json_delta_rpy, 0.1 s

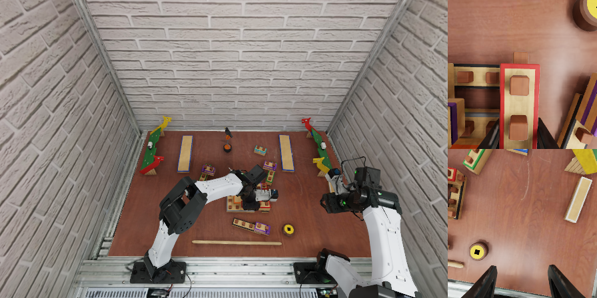R 210 -337 187, 41 8 -91, 17 -99 -1, 57. L 255 -78 51, 0 -38 -92, -100 1 -1, 31. Camera -118 65 903, 63 0 -78, 0 -100 0

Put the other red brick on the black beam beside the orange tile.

{"right": {"grip": 0.62}, "left": {"position": {"x": 0.3, "y": 0.0, "z": -1.3}, "grip": 0.00}}
